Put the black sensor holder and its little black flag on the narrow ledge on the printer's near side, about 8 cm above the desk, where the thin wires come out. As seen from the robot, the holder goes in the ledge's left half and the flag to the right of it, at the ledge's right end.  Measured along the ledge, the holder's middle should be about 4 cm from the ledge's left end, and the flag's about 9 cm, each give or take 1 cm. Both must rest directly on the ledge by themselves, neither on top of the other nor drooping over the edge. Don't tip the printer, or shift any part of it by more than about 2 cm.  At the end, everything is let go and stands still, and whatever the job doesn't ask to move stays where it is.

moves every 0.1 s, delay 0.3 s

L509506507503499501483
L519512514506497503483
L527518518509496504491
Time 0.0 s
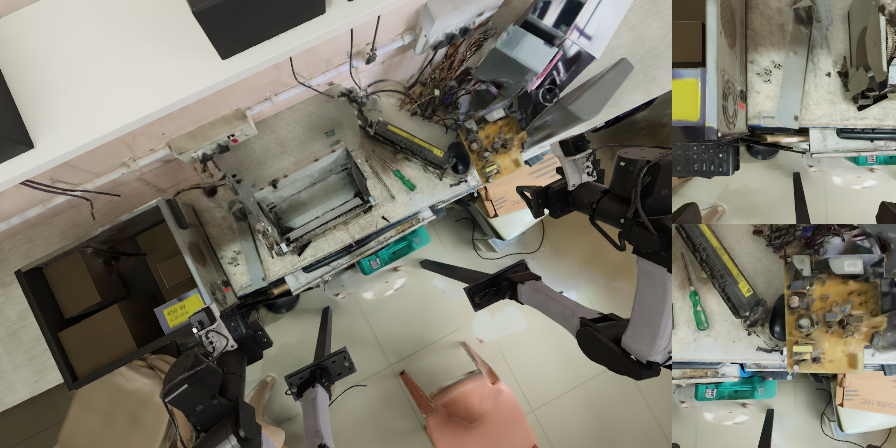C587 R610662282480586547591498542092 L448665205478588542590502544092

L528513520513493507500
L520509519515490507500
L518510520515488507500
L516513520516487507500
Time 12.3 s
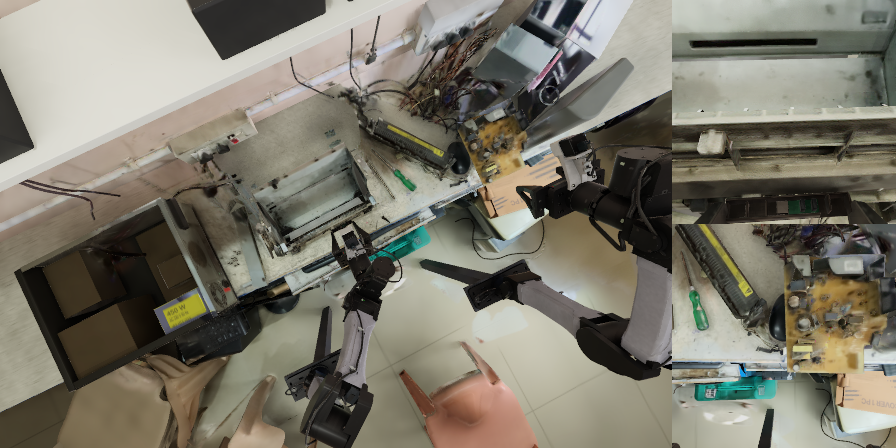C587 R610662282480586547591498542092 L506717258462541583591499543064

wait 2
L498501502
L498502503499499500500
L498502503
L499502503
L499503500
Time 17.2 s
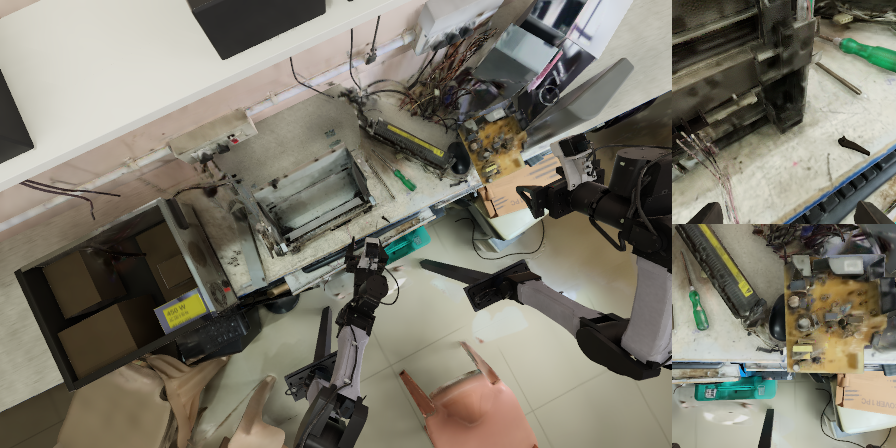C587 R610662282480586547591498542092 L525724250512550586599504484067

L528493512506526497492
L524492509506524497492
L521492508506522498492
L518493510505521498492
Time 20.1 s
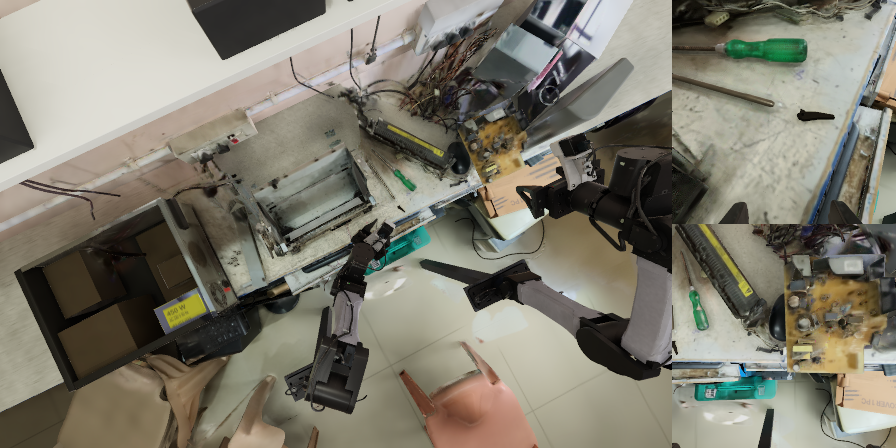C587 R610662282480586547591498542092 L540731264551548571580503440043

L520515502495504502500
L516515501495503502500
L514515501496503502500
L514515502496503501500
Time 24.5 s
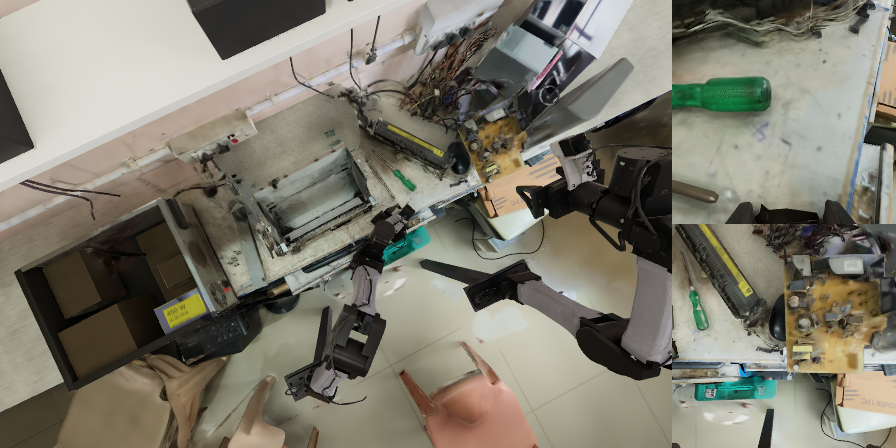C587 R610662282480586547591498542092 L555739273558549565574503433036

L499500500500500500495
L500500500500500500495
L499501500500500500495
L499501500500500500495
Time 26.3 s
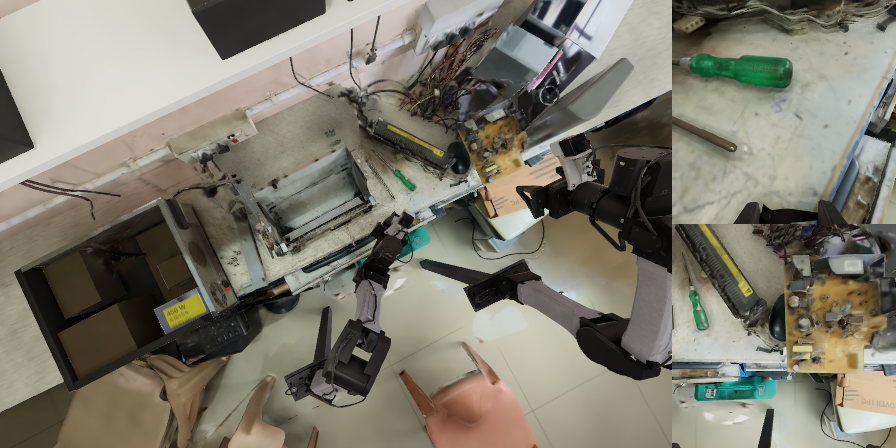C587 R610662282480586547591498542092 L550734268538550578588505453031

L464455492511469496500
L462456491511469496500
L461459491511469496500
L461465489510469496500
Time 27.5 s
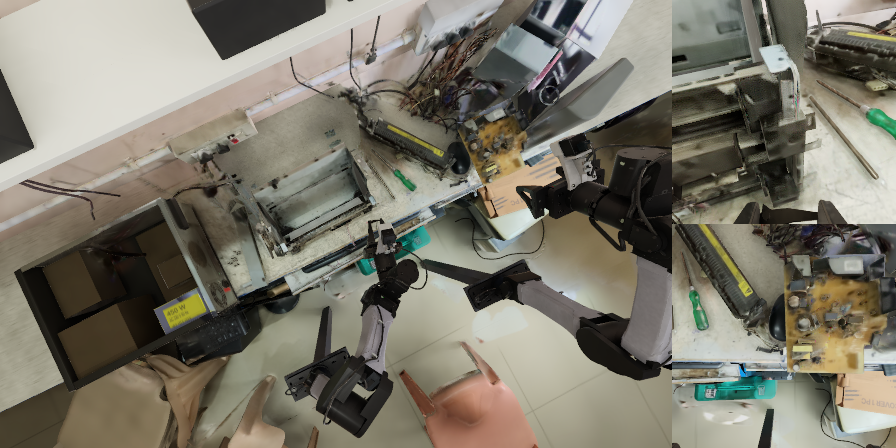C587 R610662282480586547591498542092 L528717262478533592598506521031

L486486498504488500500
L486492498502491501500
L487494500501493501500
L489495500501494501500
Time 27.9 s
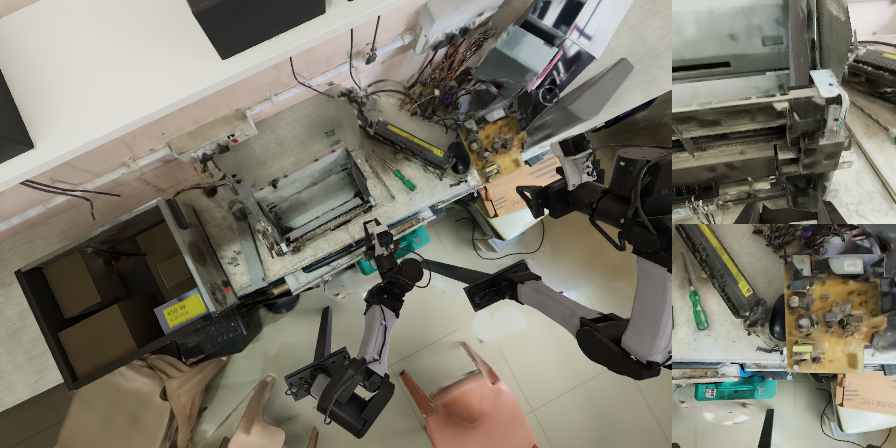C587 R610662282480586547591498542092 L525714262466529589594502535031

L491495500501495501500
L493496500500496501500
L493495500500496501500
L493495500500496501500
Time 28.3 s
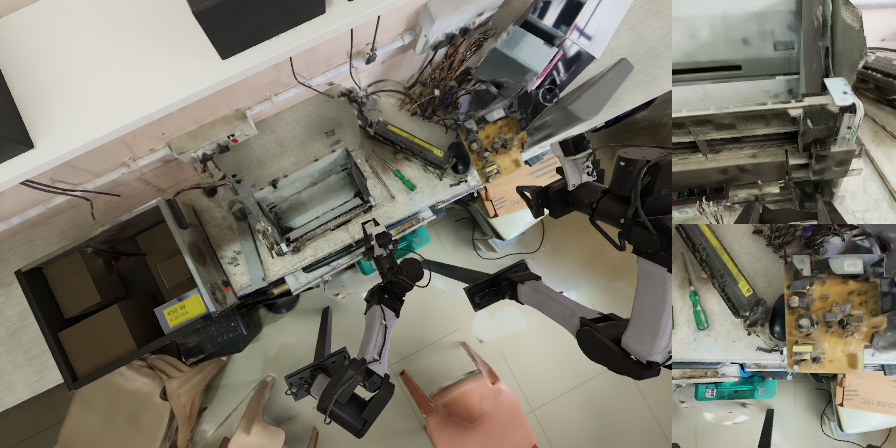C587 R610662282480586547591498542092 L524713262464528589593502537031

L493495500500496501500
L494496499500496501500
L495497499
L496498499
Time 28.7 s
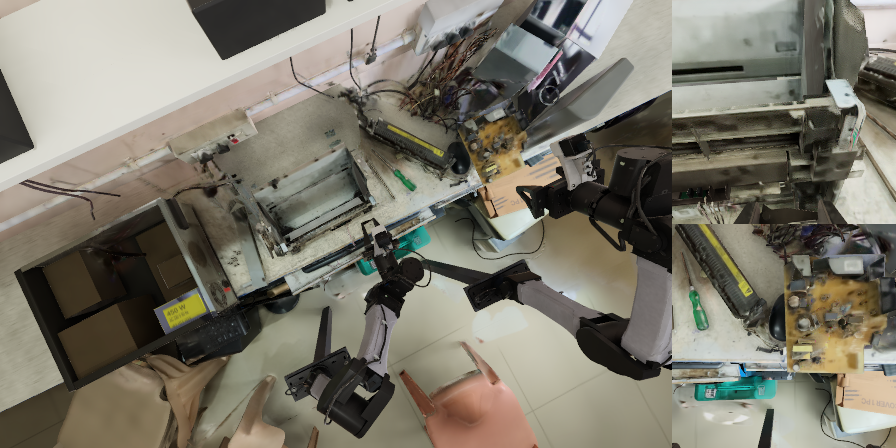C587 R610662282480586547591498542092 L524713262463528589592502538031

L498498500
L499498500
L500497500
L501497500
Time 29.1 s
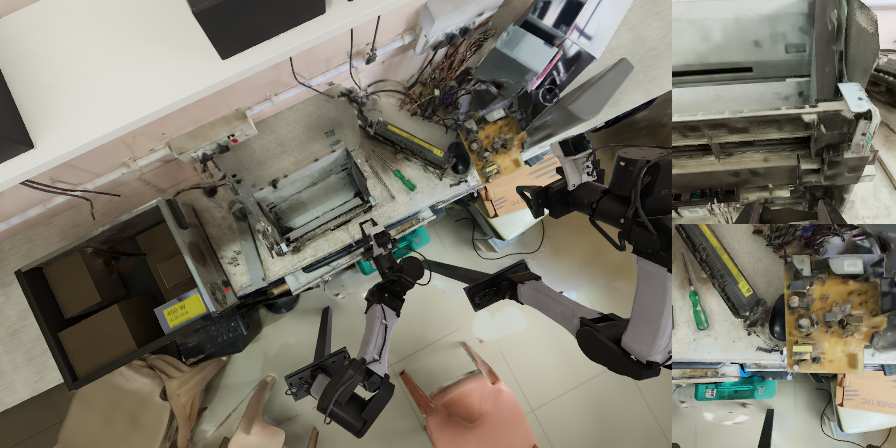C587 R610662282480586547591498542092 L522713262460528587591503541031

L501497500
L501497500
L501497500
L501498500
L501497500
L501498500
L498502504500499500500
L495505507499498501500
L494508509499497501500
L493513508497497502500
L493520506496498503500
L494523504495498503500
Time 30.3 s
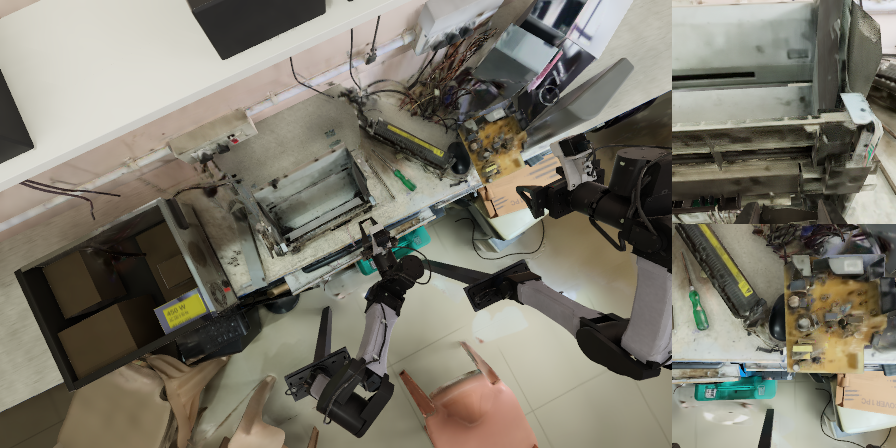C587 R610662282480586547591498542092 L521711264459527587591501542031

L494522504495499503500
L495519504496499503500
L496519504496499503500
L497518503496499502500
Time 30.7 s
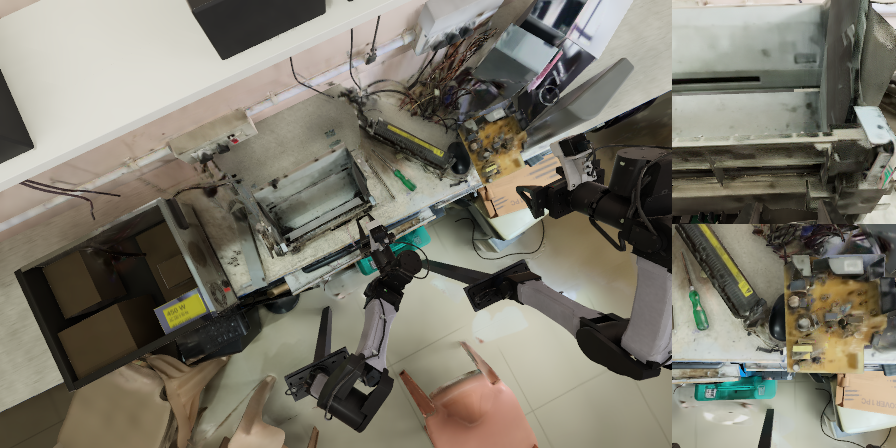C587 R610662282480586547591498542092 L520713265457528586590502544031

L498516502497500502500
L499515501497500502500
L499515501497500502500
L499515501497500502500
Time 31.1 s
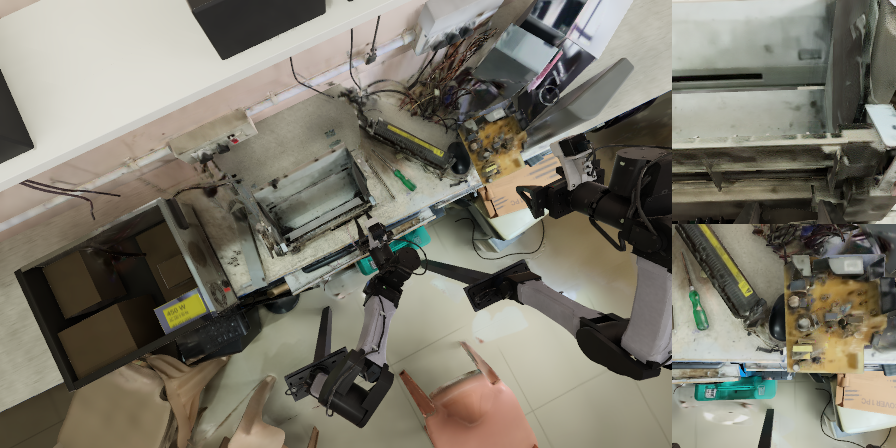C587 R610662282480586547591498542092 L519714266456528585589503545031

L499514501497500502500
L499512500497500502500
L500506500
hold
hold
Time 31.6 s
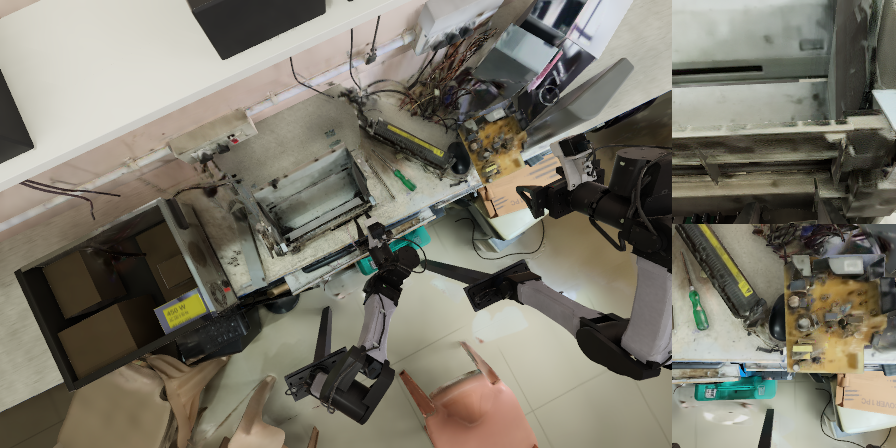C587 R610662282480586547591498542092 L518717266456529585589505545031

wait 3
L500502500
L499503501
L498504501
L498503502
L499501502
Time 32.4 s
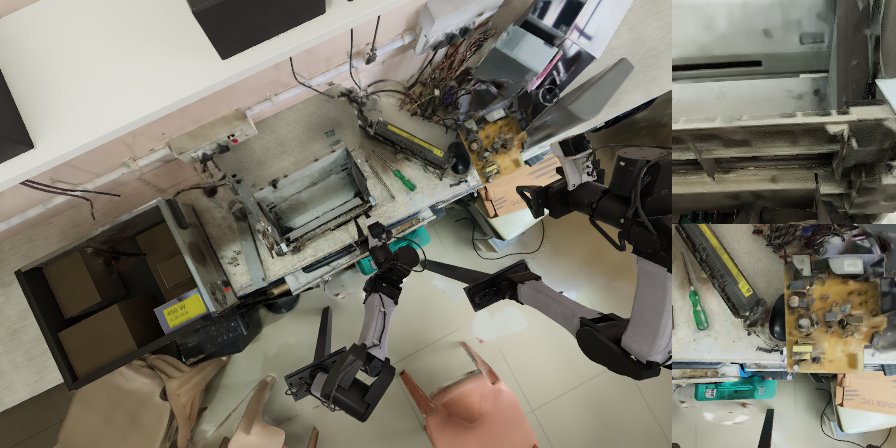C587 R610662282480586547591498542092 L519717266455530584589506545031

hold
L501499501
L501499501
L501499501
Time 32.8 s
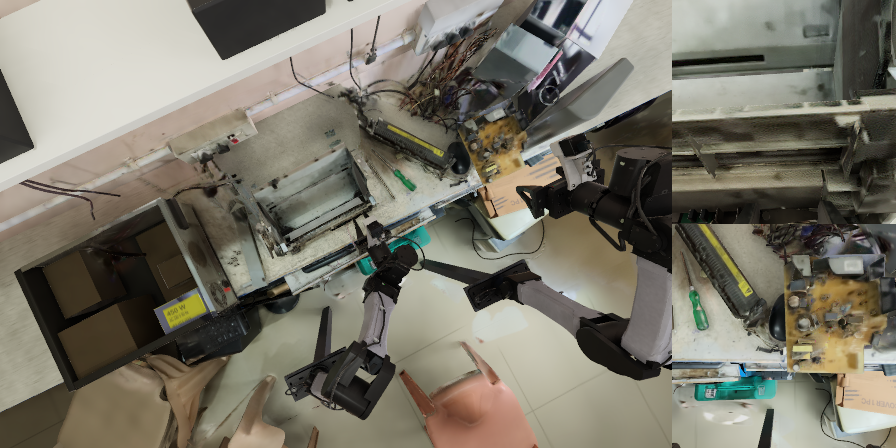C587 R610662282480586547591498542092 L518719266455530584589506546031

L501499501
L501498501
L501499501
L501499501
L501499501
L501499501
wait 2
L501499501501500499514
L501499501501500499505
hold
L500502499498500501495
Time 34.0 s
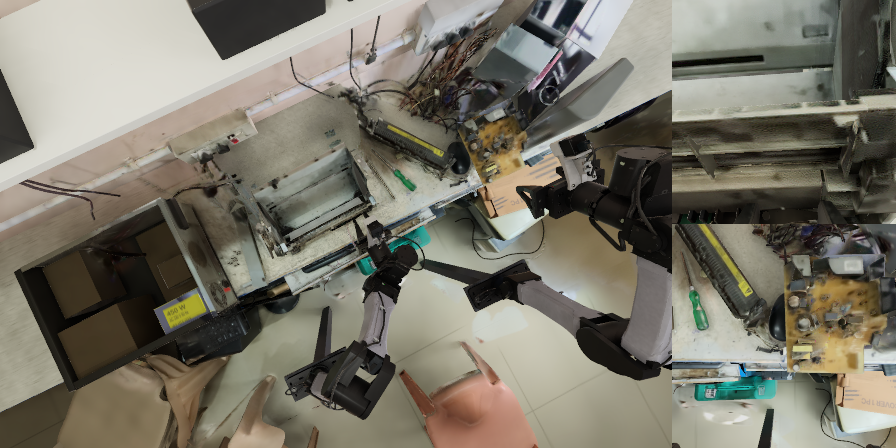C587 R610662282480586547591498542092 L518718267455530584589506545036

L500503498
L500503498
L500503498
L500503498
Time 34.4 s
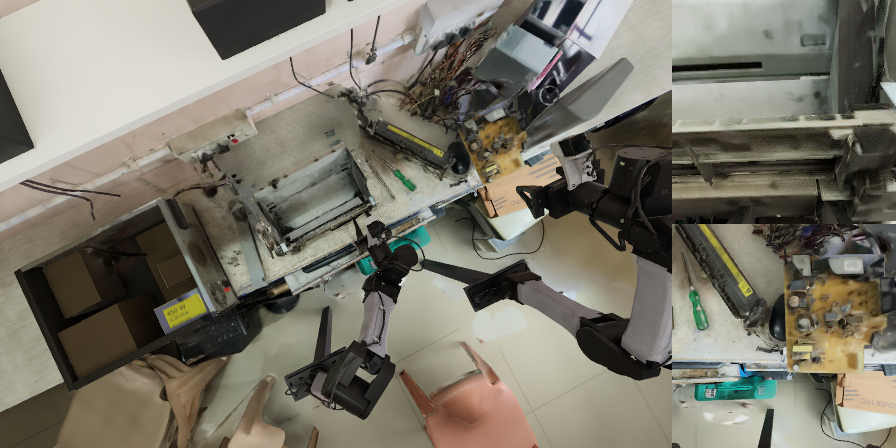C587 R610662282480586547591498542092 L518717267455529585589504545036

L500503499
L500502499
L500502499
L500502499
L500502499
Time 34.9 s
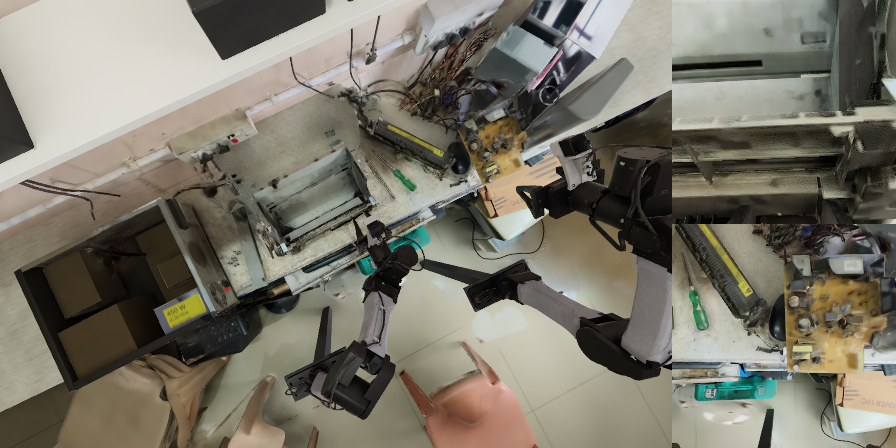C587 R610662282480586547591498542092 L518718267455529585589505545036

L500502499
L500502499
L500502499
L500502499
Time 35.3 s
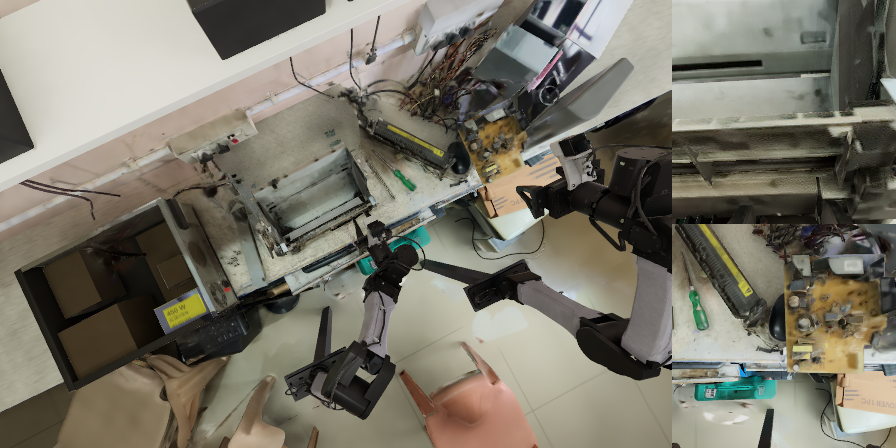C587 R610662282480586547591498542092 L518718267455529584589506545036

L500502499
L499502499
L500502499
L504497496500501500500
L507491494501502499500
L510483487503503498500
L512474482505504497500
L513467479507505495500
L512466480508505494500
L509470484508504494500
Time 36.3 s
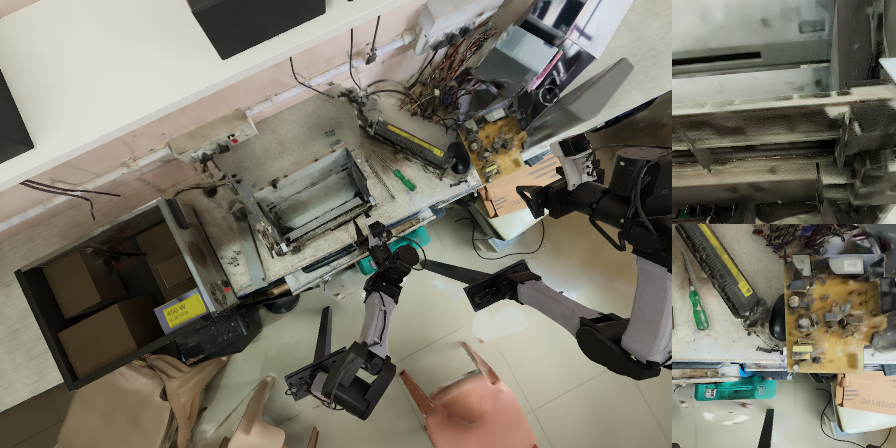C587 R610662282480586547591498542092 L519719264456531584590509543036

L507476486507503495500
L507479488506502495500
L505480491506502495500
L504479491507501495500
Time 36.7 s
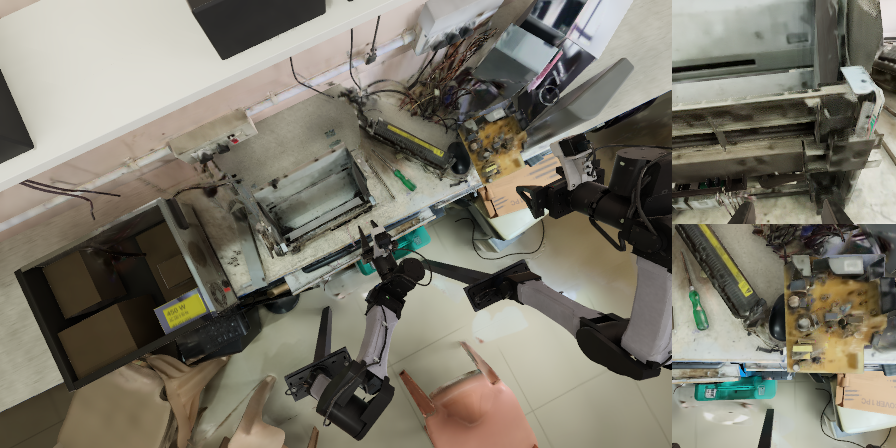C587 R610662282480586547591498542092 L523714259461530587592507539036

L502480491507501495500
L503480489507502495500
L503479489507501495500
L503478493507501494500
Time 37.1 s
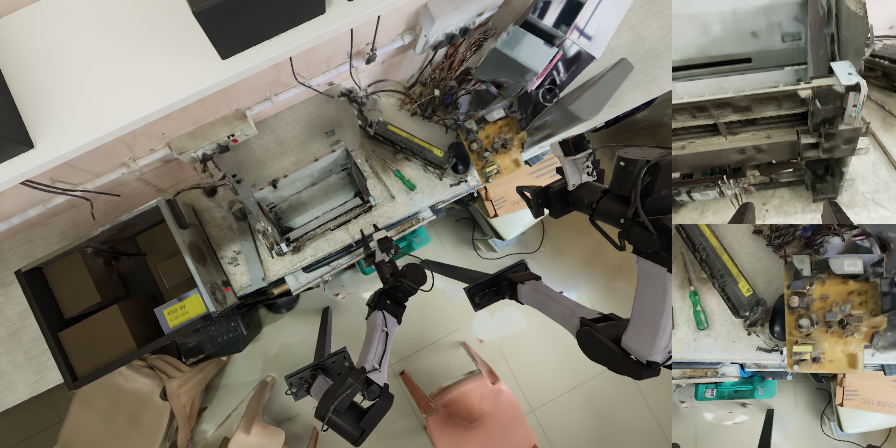C587 R610662282480586547591498542092 L524713257463531587593508537036

L502479496507500494500
L500481497507500495500
L500483497507500495500
L500483497507500495500
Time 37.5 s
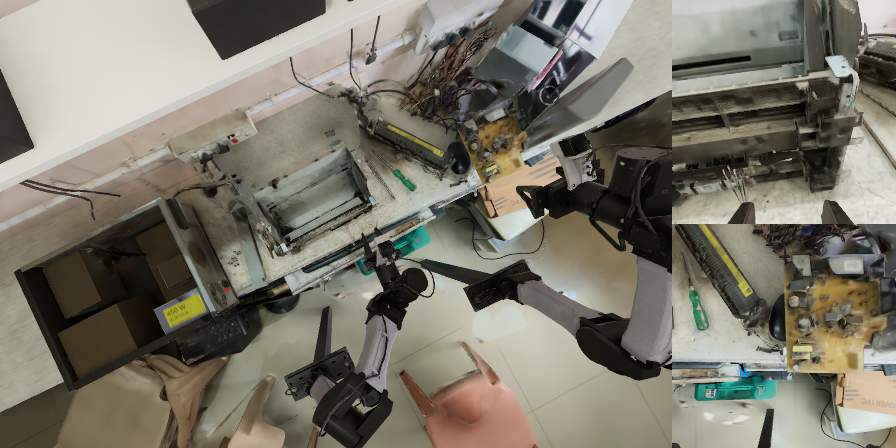C587 R610662282480586547591498542092 L525712255464530588593507536036

L501481498507500495500
L502481500507500495500
L502485501506500495500
L501493501504499497500
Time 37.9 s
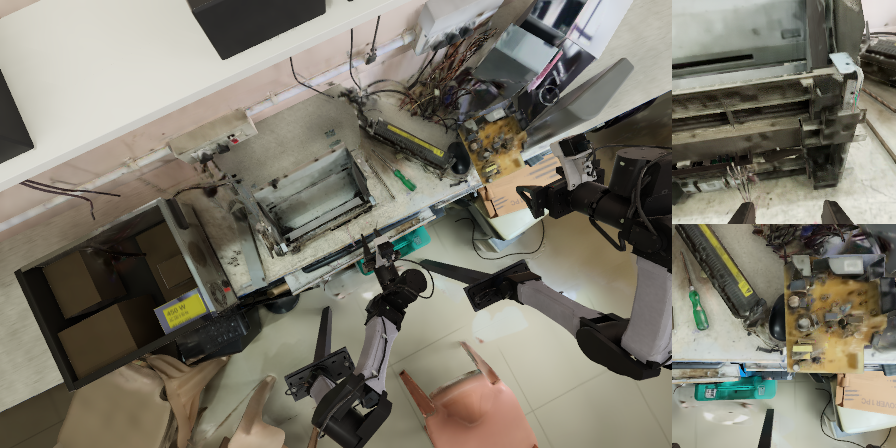C587 R610662282480586547591498542092 L524712254464530588593507535036

hold
hold
L499502500
L498502499
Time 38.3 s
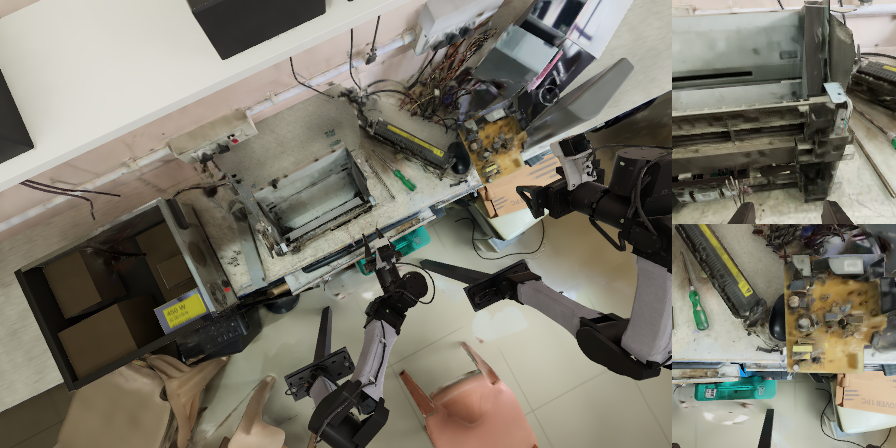C587 R610662282480586547591498542092 L525707254466527590594501535036

L498502499
L498502499
L498502499
L499502499
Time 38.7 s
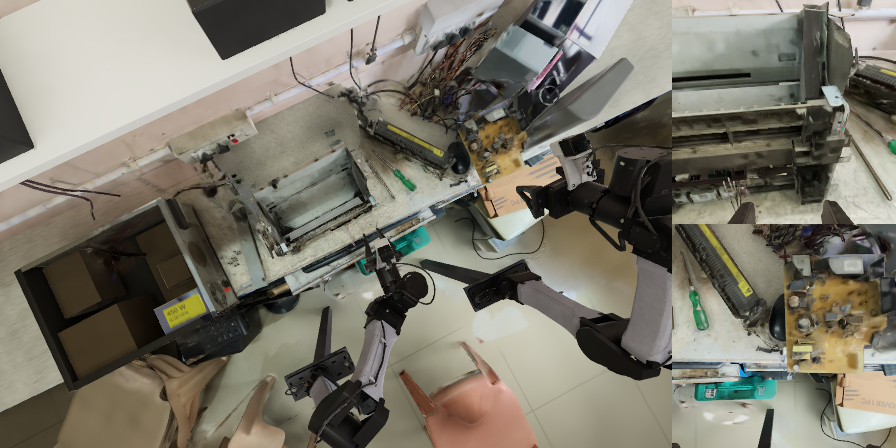C587 R610662282480586547591498542092 L525707255466527590594500535036

L499502500
L499503500
L499503500
L500503500
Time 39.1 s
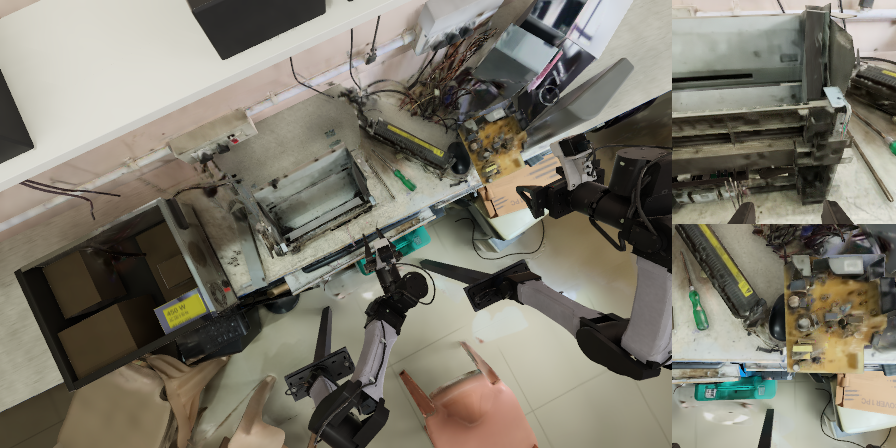C587 R610662282480586547591498542092 L525707254465526590593500536036

L500503500
L500503500
L500502500
L500503500
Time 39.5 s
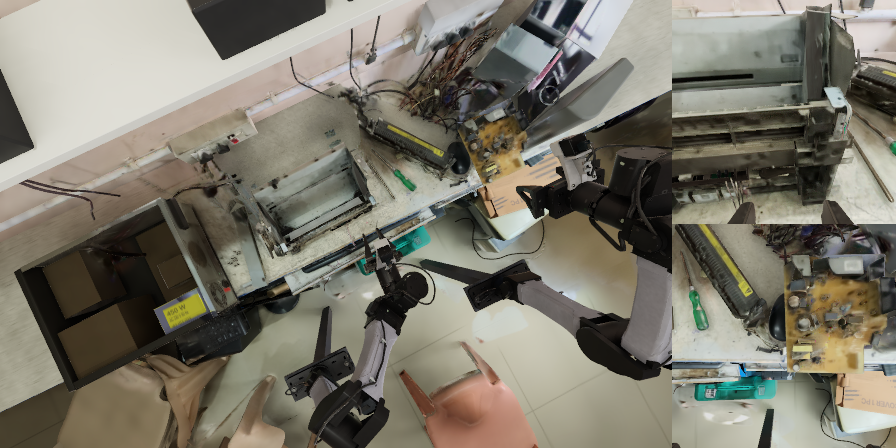C587 R610662282480586547591498542092 L525707254465526590593500536036

L500502500
L500502500
L500502500
L500502500
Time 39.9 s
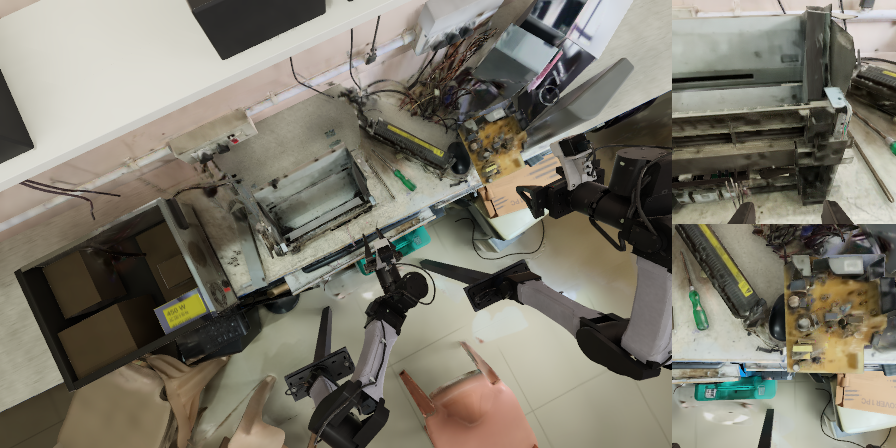C587 R610662282480586547591498542092 L525707254465526590593500536036

L500502500
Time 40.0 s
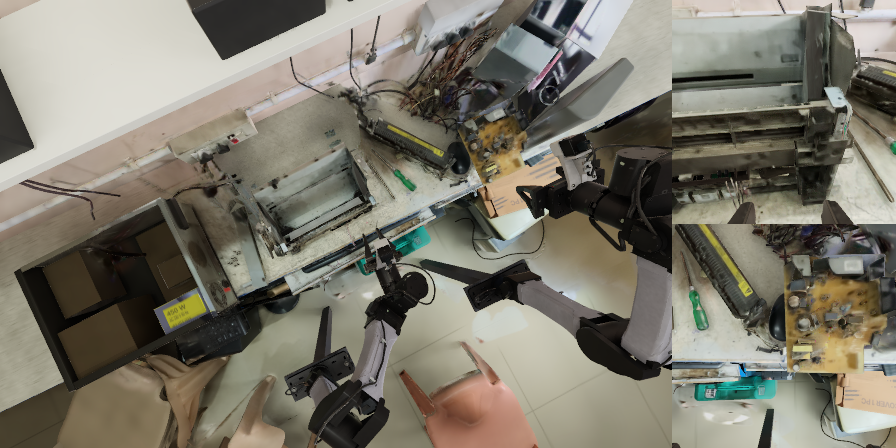C587 R610662282480586547591498542092 L525707254465526590593500536036

done
